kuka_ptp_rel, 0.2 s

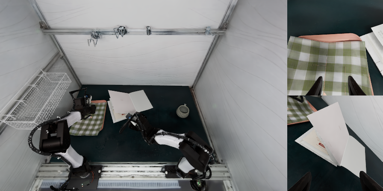R joints 50 89 42 21 17 -22, 315 5 150, 77 48 -41, 63 -64 44, 80. L joints 9 99 55 -3 6 7, 440 357 84, 69 0 -73, 0 -100 0, 44. Camera -106 -63 915, 63 0 -78, 0 -100 0

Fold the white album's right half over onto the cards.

R: PTP_REL {A1 -0.87, A2 1.78, A3 0.85, A4 -0.89, A5 -1.41, A6 2.79}
R: GRIP(39.9)
L: GRIP(43.7)
